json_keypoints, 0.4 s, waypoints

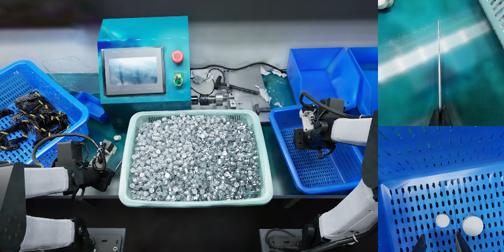R 343 -369 35, 40 -1 -92, -1 -100 1, 29. L 233 282 15, 43 -27 -86, -42 -90 7, 3. Camera -73 -1 779, 54 2 -84, 1 -100 -2
{"right": {"points": [295.0, -368.2, 144.9, 343.6, -344.9, 35.0, 343.2, -394.0, 35.3]}, "left": {"points": [181.0, 314.4, 118.5, 227.9, 271.2, 16.1, 237.6, 292.2, 14.4]}}

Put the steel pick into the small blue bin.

{"right": {"points": [294.4, -367.4, 144.0, 342.4, -342.6, 33.9, 342.2, -392.7, 34.0]}, "left": {"points": [198.7, 317.7, 136.6, 257.1, 278.5, 38.8, 265.9, 297.3, 38.7]}}
